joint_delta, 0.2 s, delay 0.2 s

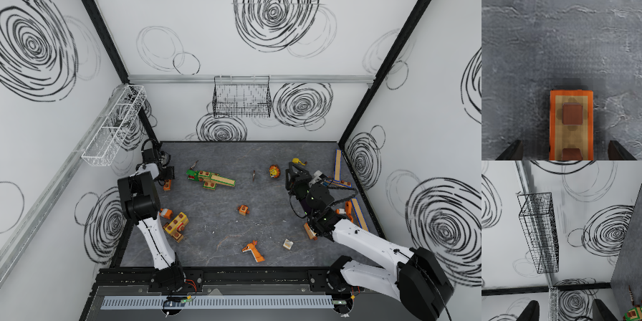R joints 34 64 31 33 20 95, 342 -135 270, 96 26 0, -2 7 -100, 42. L joints 19 122 83 -22 6 10, 483 449 21, 49 6 -87, 12 -99 0, 65. Camera -126 65 886, 64 -1 -77, 0 -100 1

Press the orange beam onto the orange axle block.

R500500500500500500501 L492503501508494500501
